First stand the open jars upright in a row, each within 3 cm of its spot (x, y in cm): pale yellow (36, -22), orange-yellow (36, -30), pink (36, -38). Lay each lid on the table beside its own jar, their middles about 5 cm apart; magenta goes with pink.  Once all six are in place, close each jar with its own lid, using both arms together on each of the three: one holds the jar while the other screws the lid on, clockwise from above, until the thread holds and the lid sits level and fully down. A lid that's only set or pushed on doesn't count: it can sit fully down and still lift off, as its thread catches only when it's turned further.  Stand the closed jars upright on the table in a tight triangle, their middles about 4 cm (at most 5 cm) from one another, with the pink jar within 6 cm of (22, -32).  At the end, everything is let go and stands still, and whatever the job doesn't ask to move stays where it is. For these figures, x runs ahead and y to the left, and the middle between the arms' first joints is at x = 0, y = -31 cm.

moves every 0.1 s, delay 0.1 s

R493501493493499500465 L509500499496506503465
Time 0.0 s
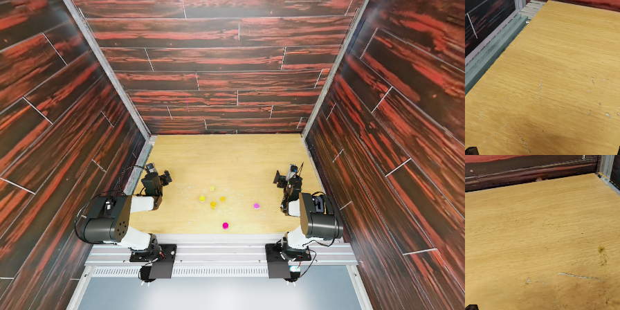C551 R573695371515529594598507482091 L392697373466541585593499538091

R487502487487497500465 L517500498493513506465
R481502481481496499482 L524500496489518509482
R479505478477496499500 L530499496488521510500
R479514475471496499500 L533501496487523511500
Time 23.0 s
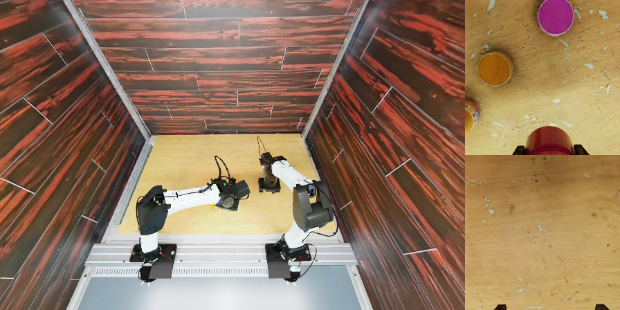C551 R547702342502600495600498496055 L495701331504597523597501478031

R523491500504497502500 L509501539
R514491500504497502500 L509501539498502500490
R507491501504497501500 L509501539497501500490
R501491502504497501500 L509502539497501500490
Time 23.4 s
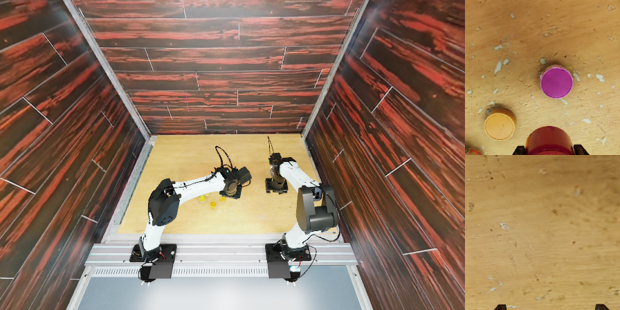C551 R553702342501600495600499496055 L498701346504597523598501479031

R500491502504497501500 L508506538497501500490
R501491502504498501500 L506510535497502500490
R501491502504498501500 L505510526497502500490
R501491501504498501500 L503516516497502500490
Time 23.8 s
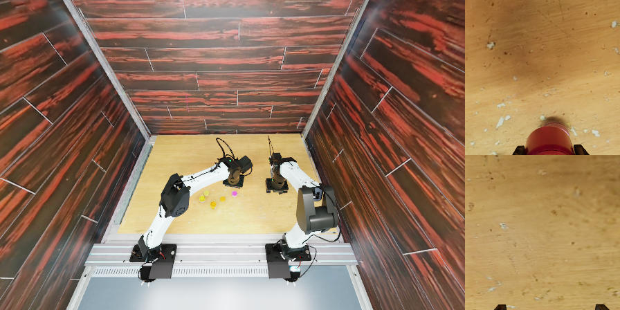C551 R553702342501600496600499497055 L501704360503597523598501481031

R500491501504498501500 L503518508497502500490
R501491501504498501500 L504520505497502500490
R501491502503498501500 L505519506498502499490
R501491502503498501500 L505515507499502498490
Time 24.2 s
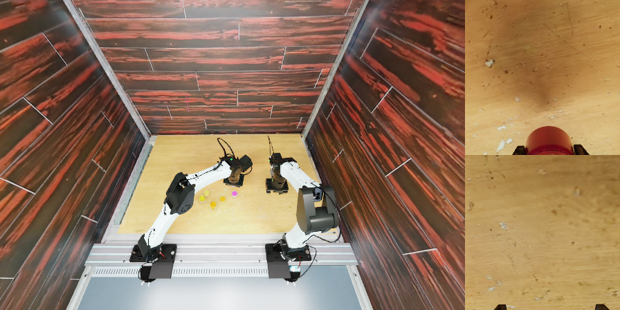C551 R553702342501600496600499497055 L501709361500598521598504480031

R500491502503498501500 L505511507500501497490
R500491502503498501500 L505510506500501497490
R500491502503499501500 L504513505499501497490
R501491502503499501500 L503515503
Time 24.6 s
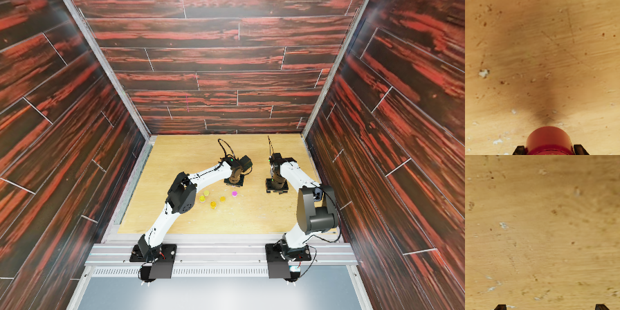C551 R553702342501600496600499497055 L501711363501598522598503480031

R501491502503499501500 L502517503
R500491502503499501500 L501515501
R500491502503498501500 L501513500
R500491502503498501500 L501510500
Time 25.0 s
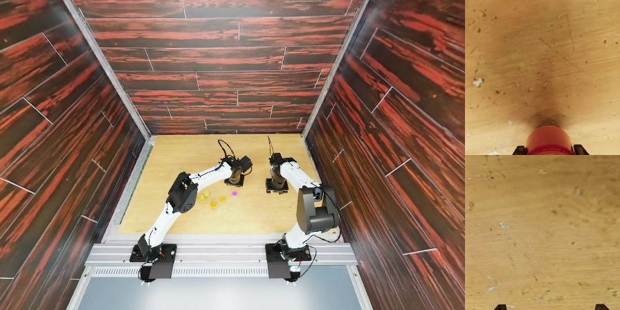C551 R553702342501600496600499497055 L502713363502598522598502480031

R501491502503499501500 L501509500
R501491502503499501500 L501509499
R500491502503499501500 L501509499
R500491502503498501500 L501509499
R500491502503498501500 L501508499
R501491502503499501500 L500509499
R500491502503499501500 L500508499
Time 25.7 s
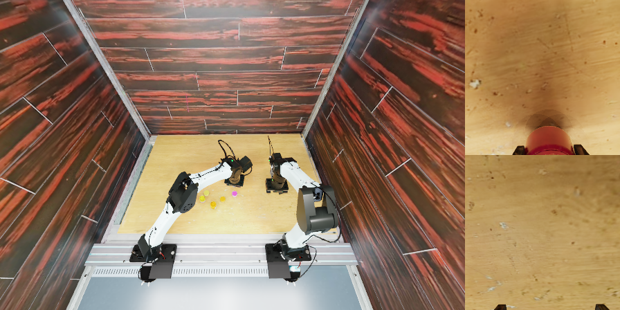C551 R553702342501600496600499497055 L502713364502598521598502480031

R500491502503499501500 L499507500
R500491502503499501500 L500506500
R501491502503499501500 L500505500
R501491502503499501500 L500505500
R500492502503498501500 L500505500
R500492502503498501500 L500505500
R500492502503499501500 L500505500
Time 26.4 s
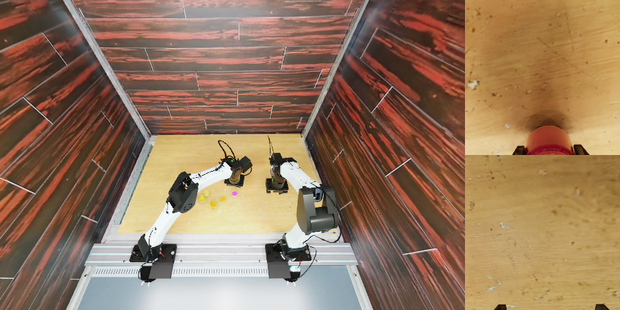C551 R553702342501600496600499498055 L502714363503598521598502480031

R500492502503499501500 L500505500
R500492502503499501500 L500503499
R500493502503499501500 L500502499
R500493502503499501500
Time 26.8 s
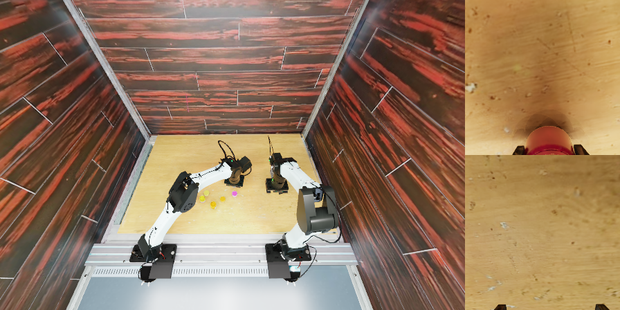C551 R553702342501600496600499498055 L502715364503598520598501480031

R500493502503499501500
R500493502503499501500
R500493502503499501500
R500494501
R500496501
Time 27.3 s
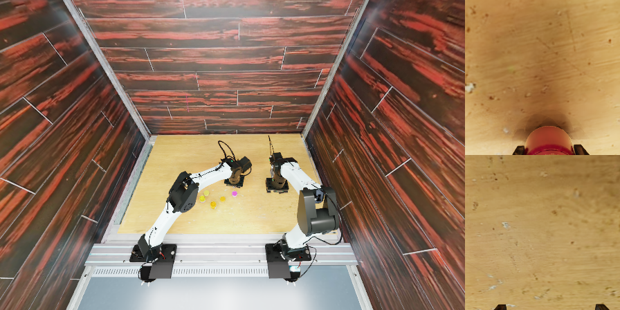C551 R553700342501600499600499499055 L502715363503598520598501479031

hold
hold
hold
L501502498
L502505497
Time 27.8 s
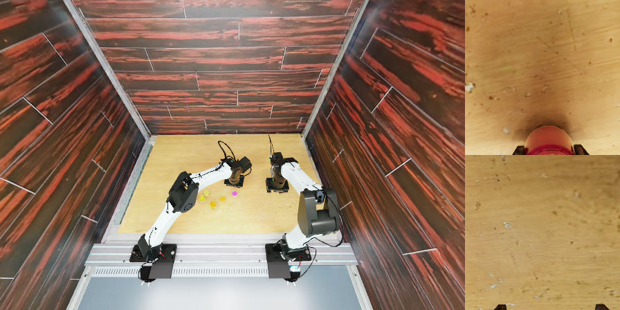C551 R553700342501600499600499499055 L502716363503598520598501479031

L502504497
L502502498
L502502498501500500518
L502502498501500500518
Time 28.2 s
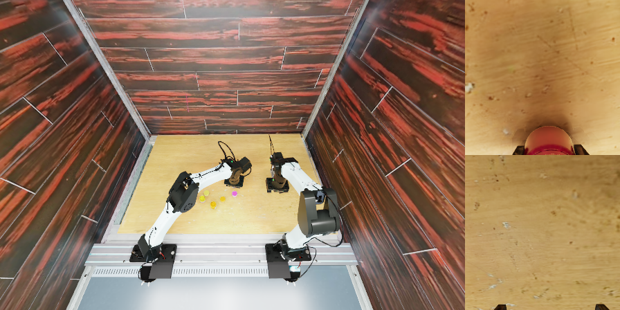C551 R553700342501600499600499499055 L502716363503598520598501479033

L502501498501500500513
L502498500
L501487498
L500476495
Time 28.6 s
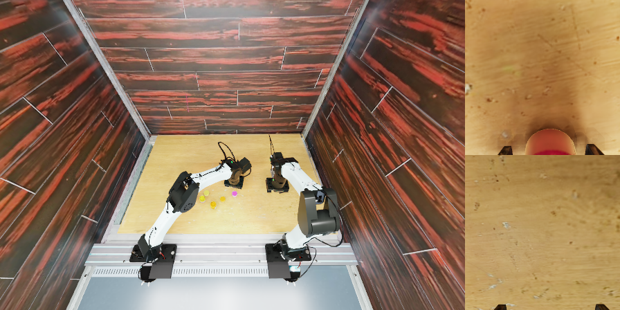C551 R553700342501600499600499499055 L501717363503598520598501479048

L498460490498500501508
L498443487496500501508
L493442480495500500500
L483454469492500500500
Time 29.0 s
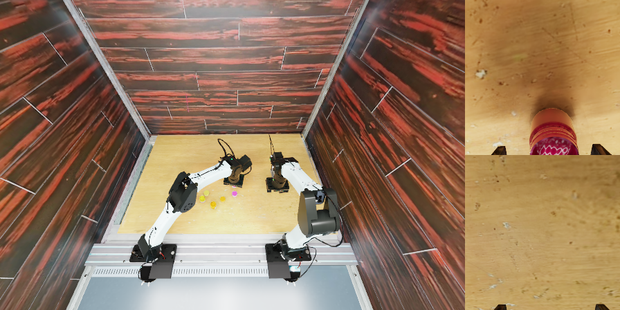C551 R553700343501600499600499499055 L501709363502598518598502479055

L469474457488501503500
L467482454487500503500
L471485459489500501500
L483485474493500499500
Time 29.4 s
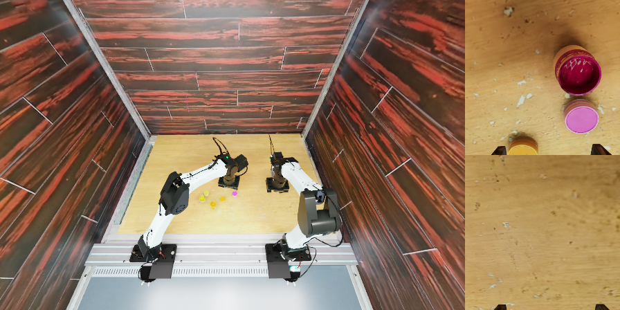C551 R553700343501600499600499499055 L493704352498600507598503479055

L486488479495500498500
L489491482497500498500
L487493480497500498500
L491491485498500497500
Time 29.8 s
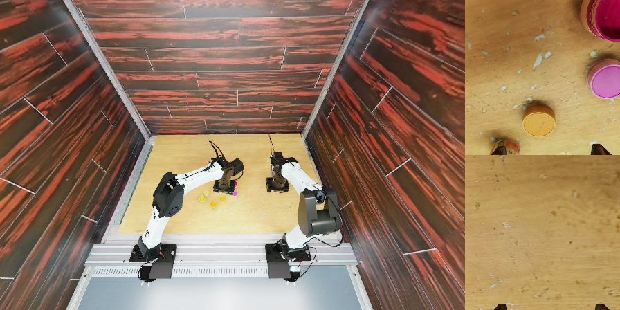C551 R553700343501600499600499499055 L487705345496600499598504478055

L497492491500500496500
L500493496501500496500
L502495498501500497500
L502496498502500497500
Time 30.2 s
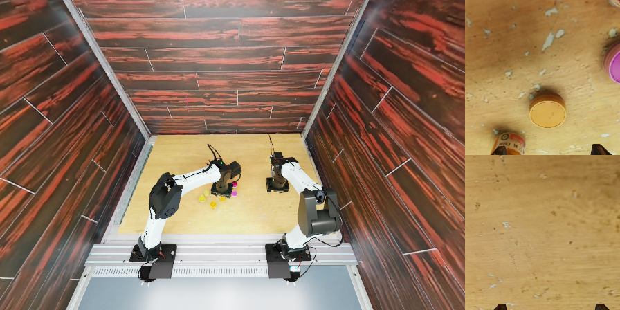C551 R553700343501600499600499499056 L485707342496600497598503478055

L501496498502500497500
L500498497
L502493499502500497500
L503490500502500497500
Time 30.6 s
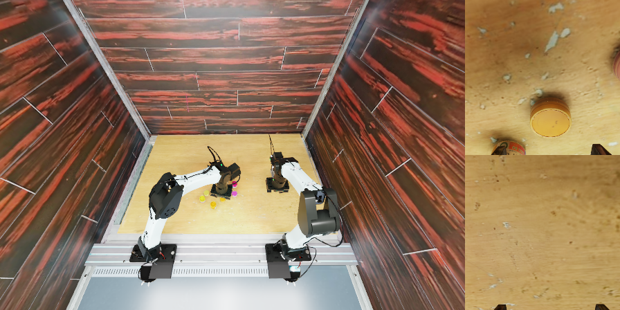C551 R553700343501600499600499499056 L484710341496600497598503478055

L503488500502500497500
L502487499
L501487499
L501487498
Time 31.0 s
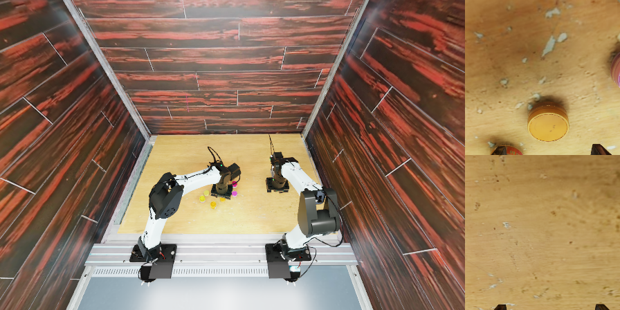C551 R553700343501600499600499499056 L484711341497600498598503478055

L501487498
L501487498
L501487499
L501487498
L501489498
L500490498
L500491498
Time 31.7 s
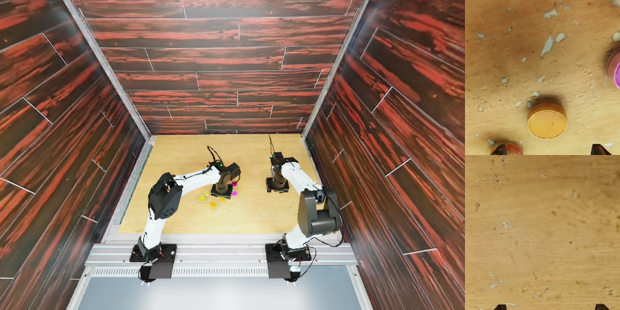C551 R553700343501600499600499499056 L485710342498600498598502478055

L500491498
L500491498
L500491498
L500492498
L500492498
L499495498
L498498498
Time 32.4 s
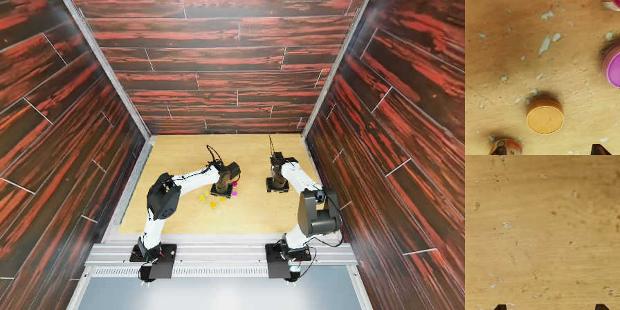C551 R553700343501600499600499499056 L485708342499600499598501478055

L498499498
L498499498
L499498498
L498499498
L499499498
L499498499
L499499499
L499499499
L499498499
L499509499
L499520499
L499529499499500501500
L502533501
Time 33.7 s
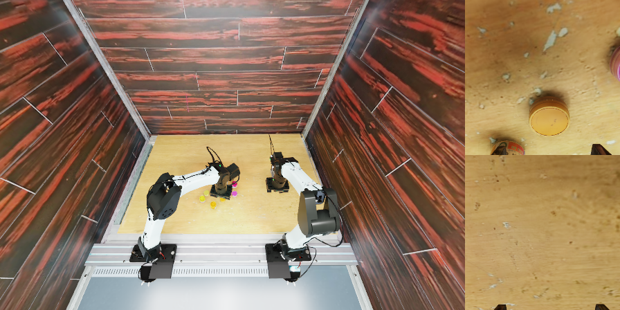C551 R553700343501600499600499499056 L484710341498600498598502478055

L504529503
L503528503
L502525502499500501491
L502523501499500501491
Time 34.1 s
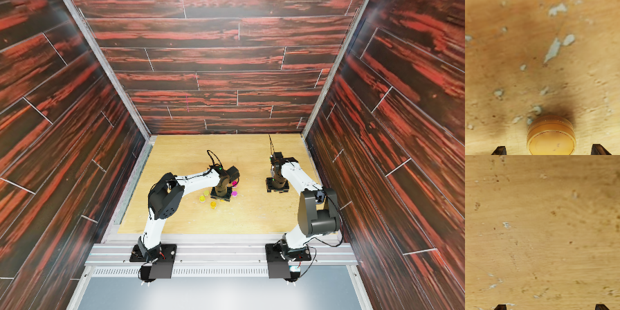C551 R553700343501600499600499499056 L484716341499600499598501478052

L501519500498500501481
L500516500498500501486
L499515500498500502488
L499514499498500502495
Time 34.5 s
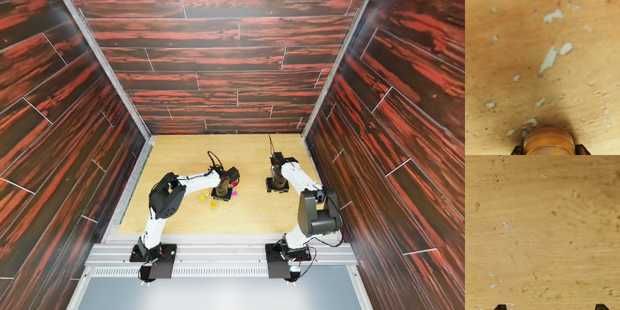C551 R553700343501600499600499499056 L485717341500600499598500478033

L498514499498500502486
L498514499498500502487
L499503499498500502488
L499493499498500502488
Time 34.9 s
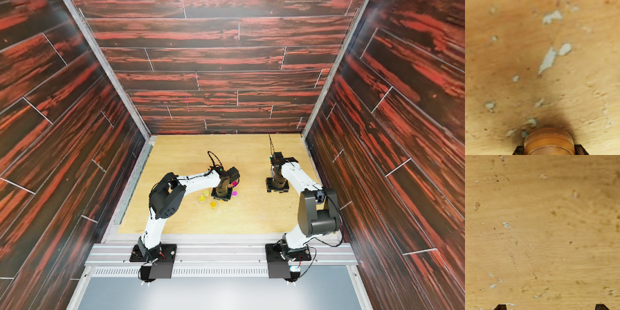C551 R553700343501600499600499499056 L485717341500600499598500478031

L499476500498500502488
L500460502
L497459511500499500490
L491464518
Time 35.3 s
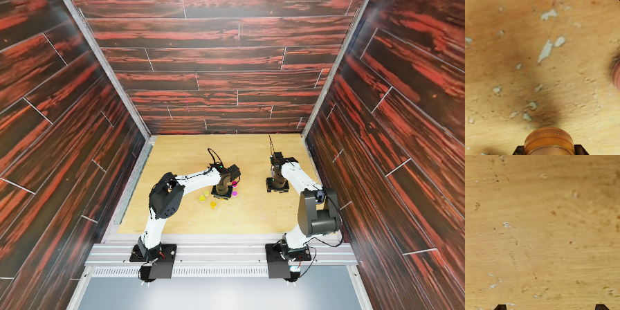C551 R553700343501600499600499499056 L486709342499600499598500478031

L484484524500498501490
L482500526
L487508518
L494516512
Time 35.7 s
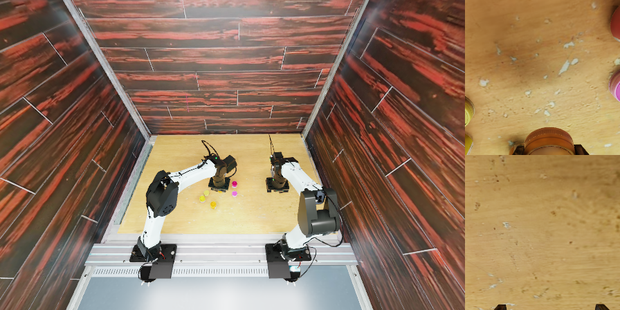C551 R553700343501600499600499499056 L481705350500600499598499482031

L499523507
L500527506
L500528505
L499527504
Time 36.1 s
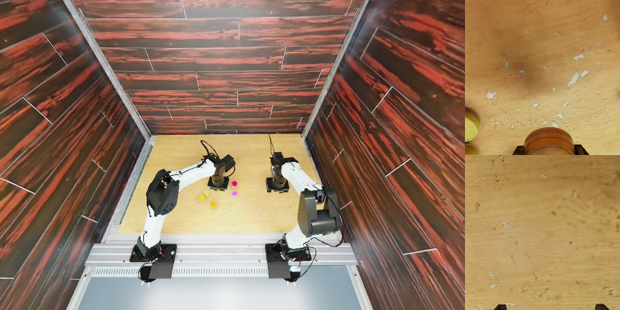C551 R553700343501600499600499499056 L481708350500600499598500480031

L499525505
L499523504
L498523504
L498523503
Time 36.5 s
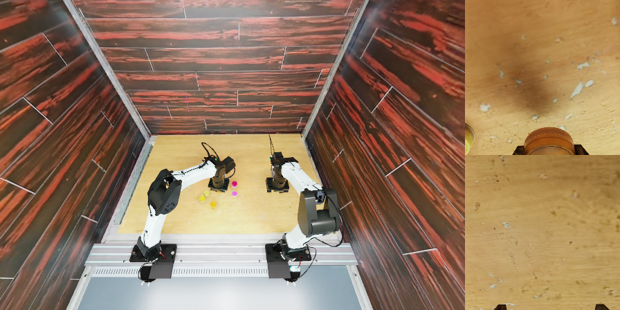C551 R553700343501600499600499499056 L481711351501600500598499480031

L498523503
L498520503
L498517503
L497514502
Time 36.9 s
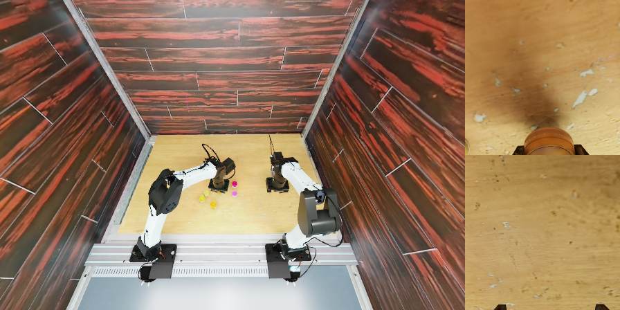C551 R553700343501600499600499499056 L481713351501600500598499480031

L497514502
L497512501
L497510501
L498509501
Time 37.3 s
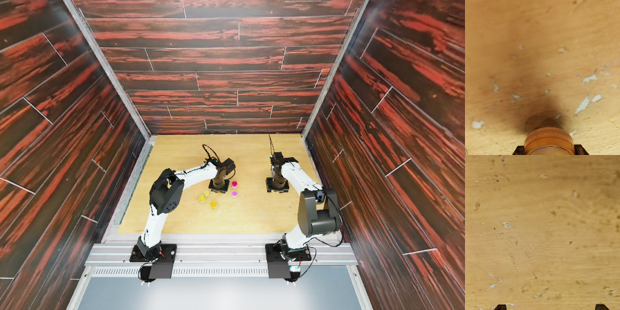C551 R553700343501600499600499499056 L481715351500600499598500480031

L497509501
L497508501
L497508501
L497508501
L497508501
L497508501
L498507501
L499505501
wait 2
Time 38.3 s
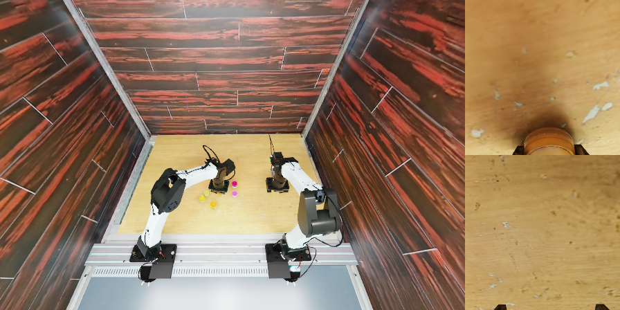C551 R553700343501600499600499499056 L480717351499600498598501480031

hold
L500502501
L500504501
L500504500
L499504500
L499502499500500500518
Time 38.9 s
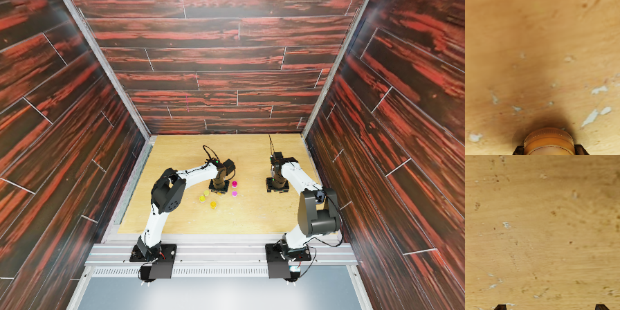C551 R553700343501600499600499499056 L481717351499600499598500480031

L499502499500500500518
L499502499500500500513
hold
L500488500
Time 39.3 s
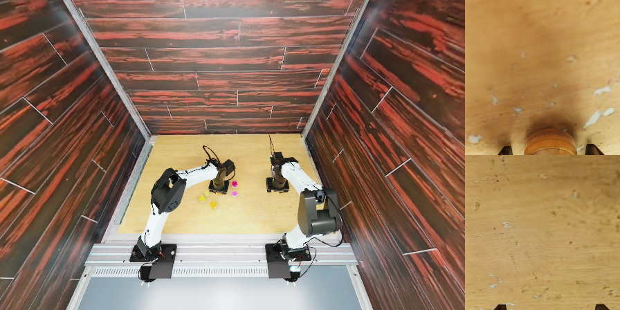C551 R553700343501600499600499499056 L480718351499600499598500480048

L500476500
L499457499500499500508
L499441500501499500508
L488442494
L475448486
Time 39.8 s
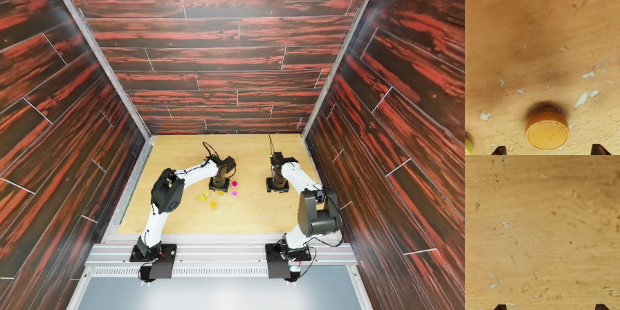C551 R553700343501600499600499499056 L481710352499600498598501480055

L462462478500498500500
L457476475
L458485476
L474489485
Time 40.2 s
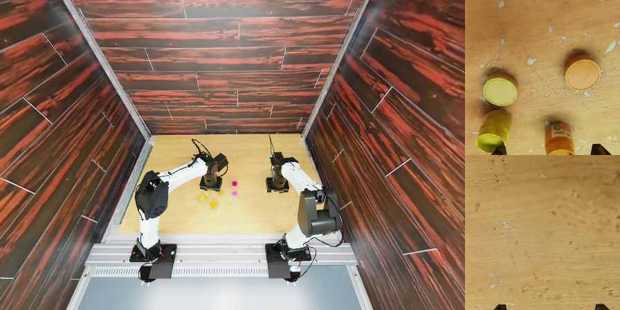C551 R553700343501600499600499499056 L469701346498600497598502482055

L481490490503500497500
L485492493504500497500
L483494491503500497500
L486493494504500497500
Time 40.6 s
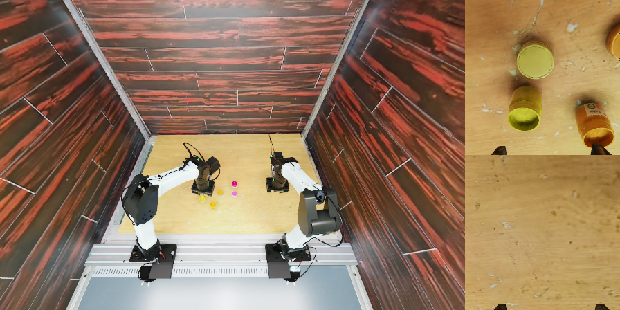C551 R553700343501600499600499499056 L461701341497600495599503483055

L492496497504500497500
L497498499504500497500
L500500501503500497500
L500500502503500497500
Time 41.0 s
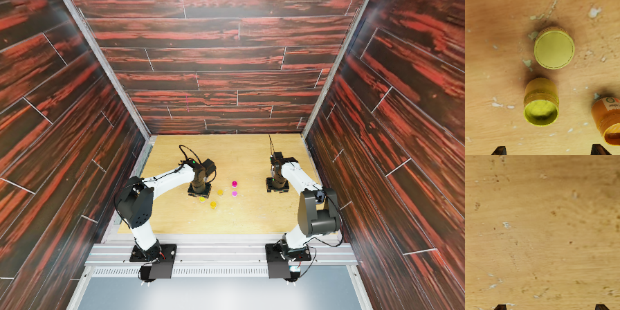C551 R553700343501600499600499499056 L458703339497600496599502483055

L500500502503500497500
L501501501503500498500
L501499501503501498500
L502496502503501498500
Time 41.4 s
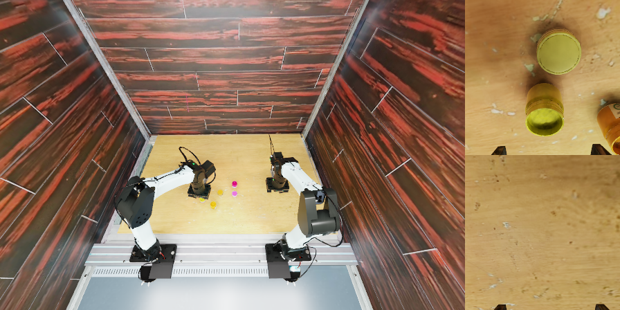C551 R553700343501600499600499499056 L457706339497600496599502483055

L502495502503500498500
L501494501503500498500
L501494500
L501493500
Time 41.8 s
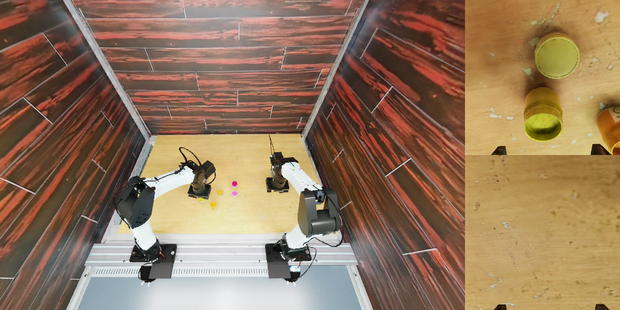C551 R553700343501600499600499499056 L457706339498600497599502483055

L501492501
L501492501
L501492501
L501492501
L501492501
L501493500
L501494500
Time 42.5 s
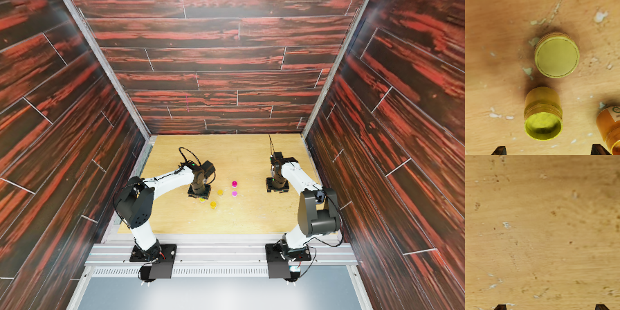C551 R553700343501600499600499499056 L457705339499600498599501483055

L500498500
L500500499
hold
L499512502
L497524504499500501500
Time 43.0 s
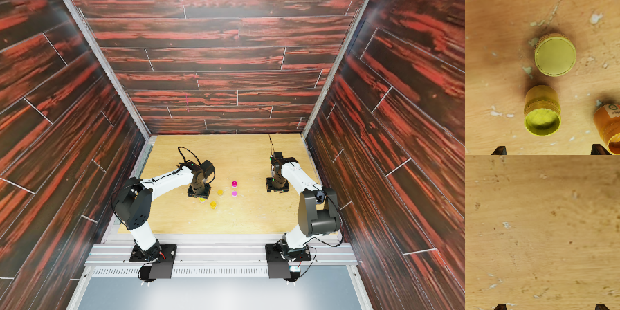C551 R553700343501600499600499499056 L457705339499600499599500483055

L497534504
L498542503
L500536502498501501491
L502526503499501500491
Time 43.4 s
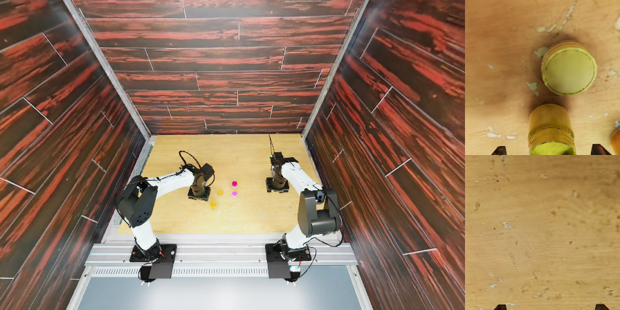C551 R553700343501600499600499499056 L455715339498600497599502483052

L504514505500500499481
L502509503500500499486
L500508500499500500489
L499508498498500501495
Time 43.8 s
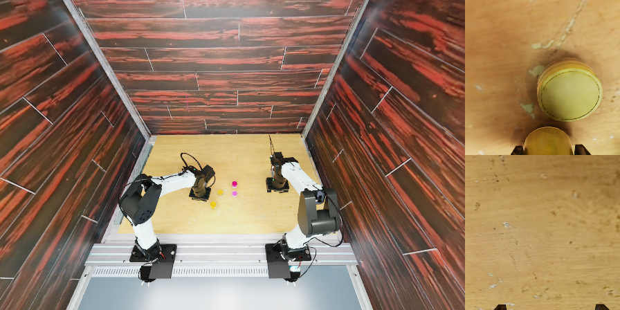C551 R553700343501600499600499499056 L457716341500600499599500483032

L499508498498500501487
L499507498498500501487
L499496498498500501489
L499485498498500501489
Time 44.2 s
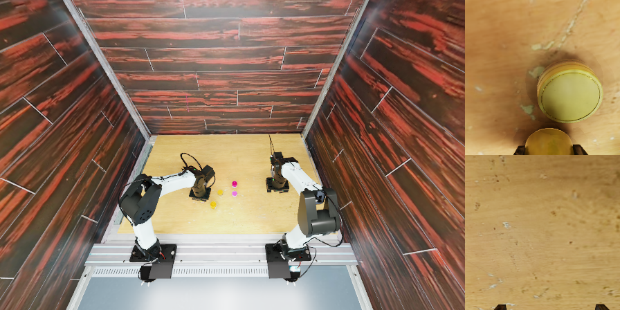C551 R553700343501600499600499499056 L457716341500600499599500483030

L500468500498500501489
L502453503
L505454515
L505463521499499500490
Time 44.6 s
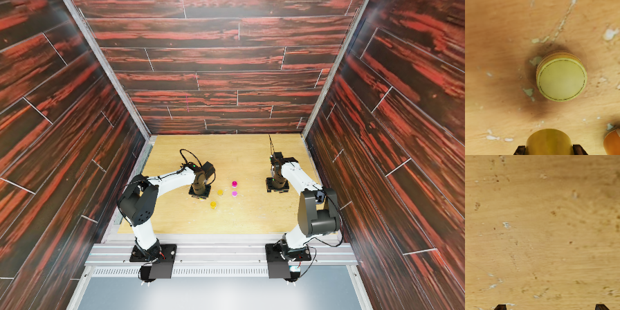C551 R553700343501600499600499499056 L458706343500600500599500483030

L505482528497499501490
L506498532495499503490
L506508530495499503490
L507513530495500503490
